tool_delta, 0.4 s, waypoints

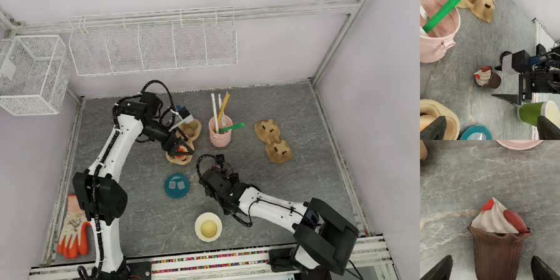R 20 850 241, -13 83 55, 99 5 16, 80. L -92 714 325, 78 60 -16, 28 -57 -77, 91. Camera 895, -2 90 43, 100 2 0

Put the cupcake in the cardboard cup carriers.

R498506518497501500499 L499499504499500500499
